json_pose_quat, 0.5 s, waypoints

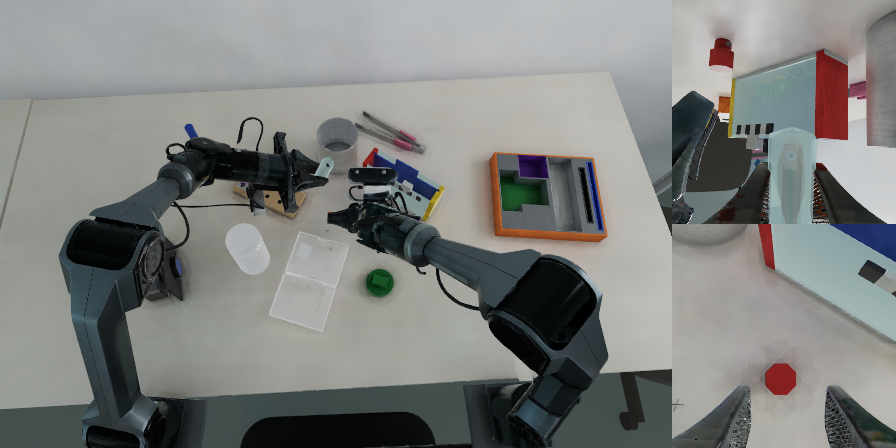R 357 -85 70, 48 -4 -88, -9 -100 -1, 41. L 425 13 116, 9 -87 -48, 99 11 -1, 22. Camera 10 -5 860, 39 -1 -92, -5 -100 -1
{"right": {"position": [0.357, -0.085, 0.070], "rotation": [0.008, 0.968, -0.045, 0.247], "gripper": 0.041}, "left": {"position": [0.425, 0.013, 0.116], "rotation": [0.375, 0.571, 0.644, -0.344], "gripper": 0.022}}

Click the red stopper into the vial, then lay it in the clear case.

{"right": {"position": [0.371, -0.081, 0.029], "rotation": [0.014, 0.965, -0.039, 0.258], "gripper": 0.042}, "left": {"rotation": [0.375, 0.570, 0.645, -0.344], "gripper": 0.000}}
